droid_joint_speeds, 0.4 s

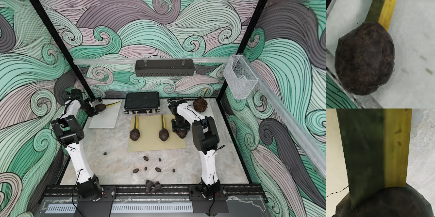R joints 22 121 99 -78 7 23, 345 -191 82, -11 -18 -98, -1 -98 18, 67. L joints 21 137 122 -48 14 72, 553 471 96, 51 -6 -86, -71 -59 -38, 91. Camera -128 -67 880, 65 0 -76, -1 -100 -1

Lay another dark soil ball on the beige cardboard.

[0.05, 0.04, -0.06, 0.07, -0.04, 0.18, 0.32, -0.01, 0.11, 0.15, -0.03, 0.01, 0.01, 0.01]
